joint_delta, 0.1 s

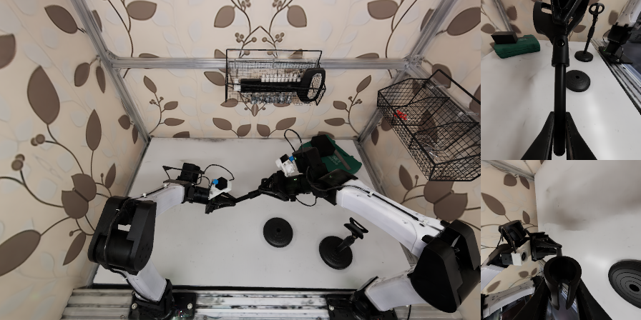R joints 31 90 68 -26 -32 50, 310 -16 195, 21 75 -62, -1 -64 -77, 33. L joints -10 100 55 -22 65 63, 307 98 118, 0 -92 -39, -100 -1 2, 16. Camera -55 62 802, 63 1 -77, 1 -100 0

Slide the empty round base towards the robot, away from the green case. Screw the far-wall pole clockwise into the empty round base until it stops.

R470576602355404409467 L499505507486496514484
